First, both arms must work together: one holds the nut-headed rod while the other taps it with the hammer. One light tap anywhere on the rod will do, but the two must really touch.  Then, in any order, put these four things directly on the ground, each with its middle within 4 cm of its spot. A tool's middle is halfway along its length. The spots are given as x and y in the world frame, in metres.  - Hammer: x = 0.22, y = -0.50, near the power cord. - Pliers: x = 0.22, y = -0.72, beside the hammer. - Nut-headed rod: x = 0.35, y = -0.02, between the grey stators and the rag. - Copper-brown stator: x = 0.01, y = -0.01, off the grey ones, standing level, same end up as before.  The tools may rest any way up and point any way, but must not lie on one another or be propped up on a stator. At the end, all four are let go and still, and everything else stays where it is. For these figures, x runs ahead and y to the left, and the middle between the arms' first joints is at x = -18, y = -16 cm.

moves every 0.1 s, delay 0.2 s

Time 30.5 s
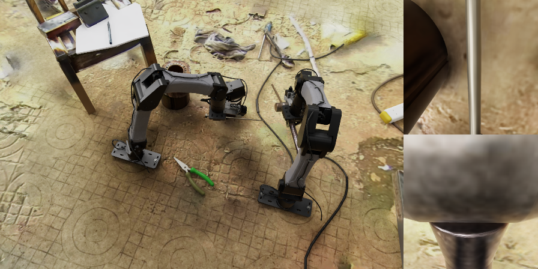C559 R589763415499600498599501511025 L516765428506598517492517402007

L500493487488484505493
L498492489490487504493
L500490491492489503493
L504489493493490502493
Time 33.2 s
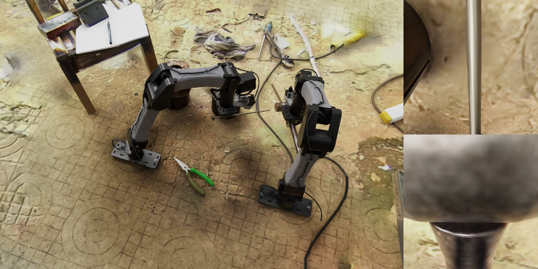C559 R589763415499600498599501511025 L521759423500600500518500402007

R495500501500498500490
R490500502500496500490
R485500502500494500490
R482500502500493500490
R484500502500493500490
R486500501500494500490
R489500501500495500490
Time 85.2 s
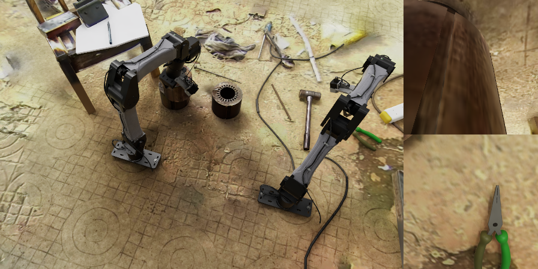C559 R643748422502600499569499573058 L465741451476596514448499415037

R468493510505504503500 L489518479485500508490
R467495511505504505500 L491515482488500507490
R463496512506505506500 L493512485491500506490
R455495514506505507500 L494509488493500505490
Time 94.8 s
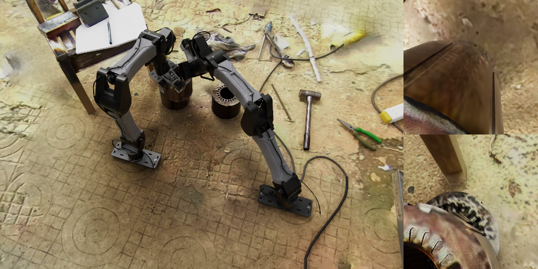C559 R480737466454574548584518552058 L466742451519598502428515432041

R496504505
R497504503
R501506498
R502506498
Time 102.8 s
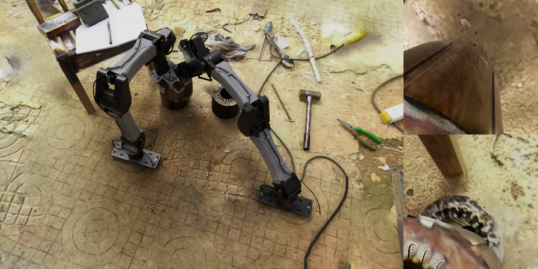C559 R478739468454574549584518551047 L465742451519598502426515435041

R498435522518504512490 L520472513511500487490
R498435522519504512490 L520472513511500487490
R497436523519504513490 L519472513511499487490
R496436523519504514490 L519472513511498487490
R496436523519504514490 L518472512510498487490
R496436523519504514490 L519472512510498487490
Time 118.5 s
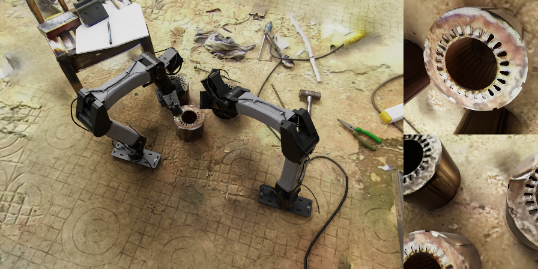C559 R503741433475575562597521514056 L476741427534594503411533469056

R510518484493493486500 L465539486488502524500
R509518484493493486500 L465539486488502524500
R509518484493493486500 L465539486489502524500
R509518484493493486500 L466539486489502524500
R509517484493493486500 L466539486489502524500
R509518484493493486500 L466539486489502524500
R509516485493494488500 L466539486489502524500
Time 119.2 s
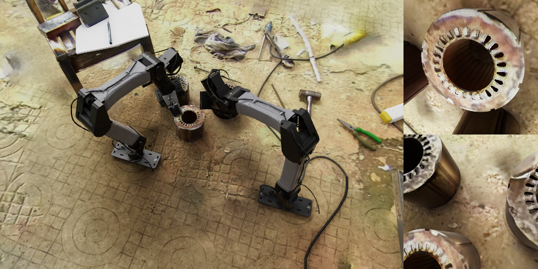C559 R504741433475575561597520514056 L475741427533594503411533469056

R508515487494494488500 L466539486489502524500
R508515487494494489500 L467538487489501523500
R508515487494494489500 L469531490492501520500
R508515487494495489500 L475520493496500515500
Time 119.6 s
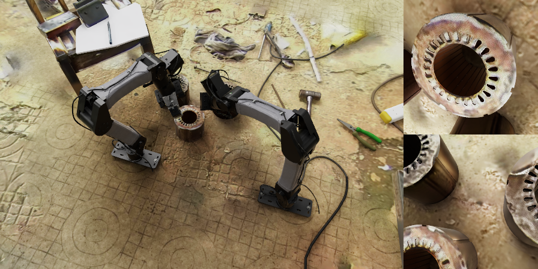C559 R504742432476576560597519515056 L474744426528596498408526470056

R508515488494495489500 L479514496498500512500
R508515488494495489500 L480513496498499512500
R508514488494495489500 L480513496498499511500
R508514488494495489500 L481513496498499511500
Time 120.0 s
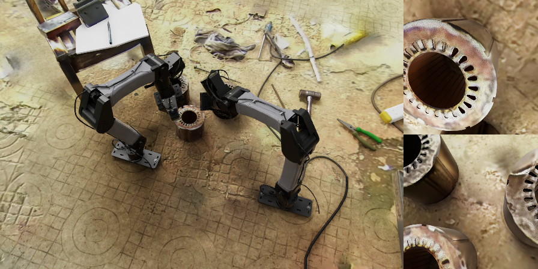C559 R504742432476576560597518515056 L472747425523597494407520470056

R507514488494495489500 L481513496498499511500
R508515488494495489500 L481513496498499511500
R508515488494495489500 L481513496498499511500
R508515488494495489500 L481513496498499511500
R508515488494495489500 L481513496498499511500
R508515488494495489500 L484511497498500510500
R508516488494495489500 L489508499499500507500
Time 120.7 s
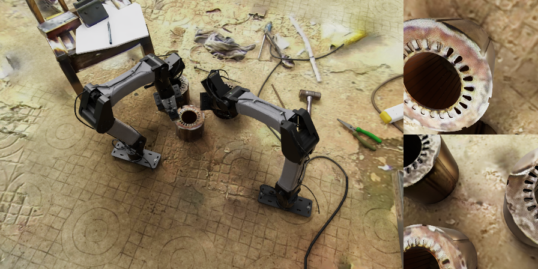C559 R504742432476576560597518515056 L470748424520598494406518469056

R508515488494495489500 L493505500500500504500
R507515488494496490500 L496503500
R506514489495496491500 L497502500
R506514490495496492500 L497501500
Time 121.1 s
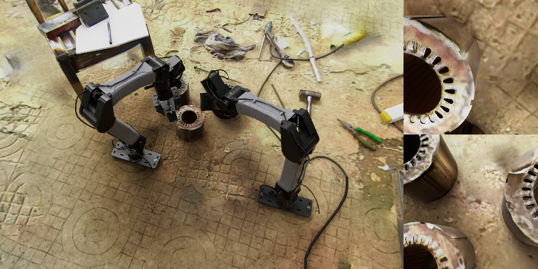C559 R504742431477577559597517516056 L468750424515599493406512469056

R506514490495496492500 L498501499
R506514490495497492500 L498501499
R506514490495497492500 L498501499
R507514490495497492500 L498501499
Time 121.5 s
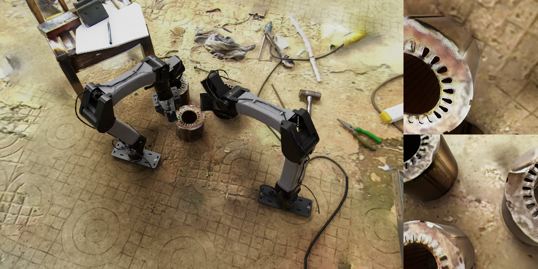C559 R504742431477577559597516517056 L467750424514599493406511469056

R507514490495497492500 L498501499
R506514490495497492500 L498501499
R506514490495497492500
R506514490495497492500
R507514490495497492500
R506514490495497492500
R506513491495497492500
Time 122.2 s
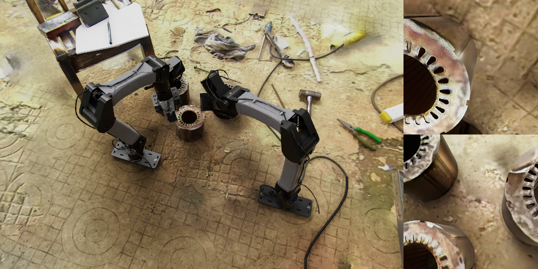C559 R504742431477577559597516517056 L467750424513599493406510469056

R506512492495498493500
R506512493496498493500
R505511493496498494500
R505511494496498494500
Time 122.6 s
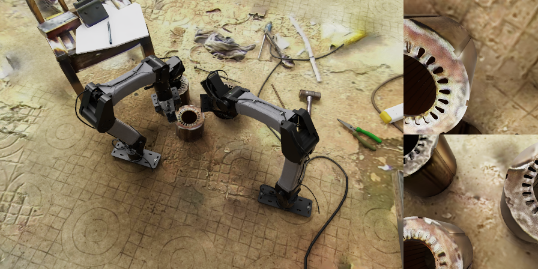C559 R505743430477578558597515518056 L467751424513599493406510469056

R505511493496498494500
R505511493496498494500
R505511493496498494500
R505511493496498494500
R505511493496498494500
R504510494496498495500
R503508496497499496500
R502507498498499497500
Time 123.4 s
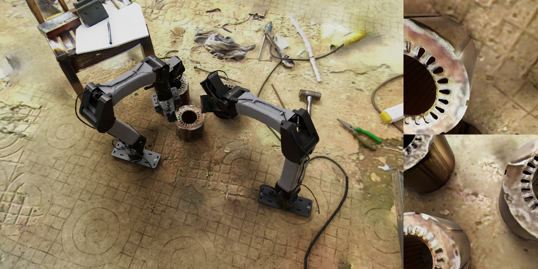C559 R505744429478580557597513519056 L467751424513599493406510469056

R501505500
R500505500
R500504500
R500504501
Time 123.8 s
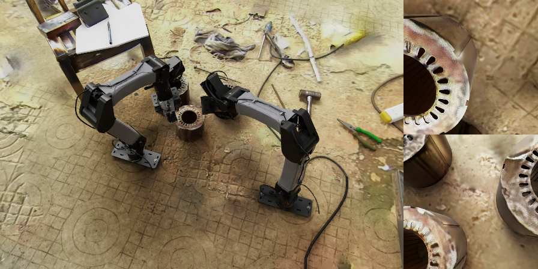C559 R506744429480581555597511519057 L467751424513599493406510469056

R500504501
R500504501
R500505501
R500505501
R500504500
R500503500
R500502500
R500502500
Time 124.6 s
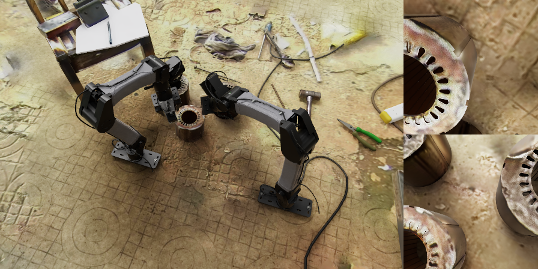C559 R506745429480581555597511520057 L467750424513599493406510469056

R500502500
R500502500
R500502501
R500502500
R500502500
R500502500
hold
R500502500
R500502500
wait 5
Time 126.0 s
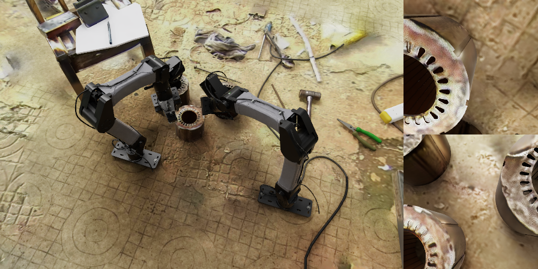C559 R506746429480581555598510520057 L467750424513599493406510469056

hold
hold
hold
hold
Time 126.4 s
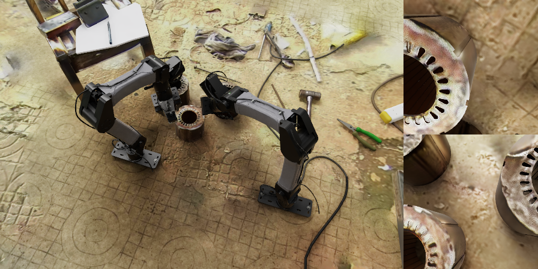C559 R506746429480581555598510520057 L467750424513599493406510469056

hold
hold
hold
hold
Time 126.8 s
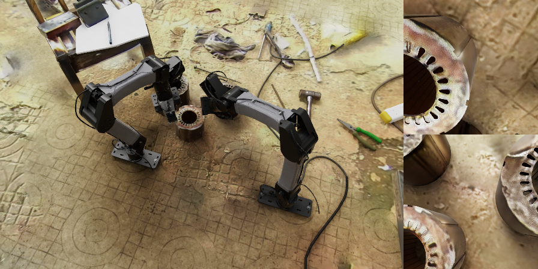C559 R506746429480581555598510520057 L467750424513599493406510469056

hold
hold
hold
hold
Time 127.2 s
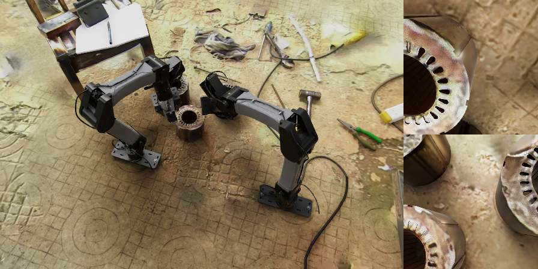C559 R506746429480581555598510520057 L467750424513599493406510469056

done
